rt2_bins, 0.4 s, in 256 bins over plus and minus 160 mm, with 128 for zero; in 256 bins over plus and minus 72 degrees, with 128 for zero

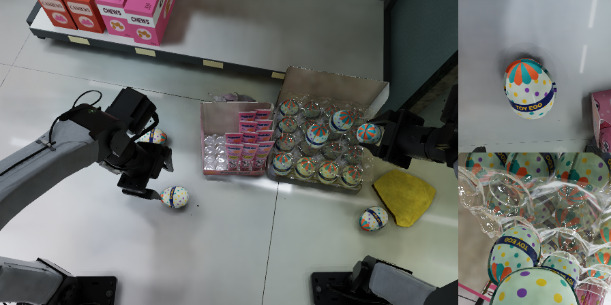R 300 -325 173, 50 40 -77, -86 32 -40, 47. L 221 113 98, -12 -38 -92, 95 -32 1, 66. Camera 0 -4 785, 39 -4 -92, -2 -100 3

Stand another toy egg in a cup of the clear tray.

0 159 112 108 162 144 110 144 128 128 128 128 128 128 73
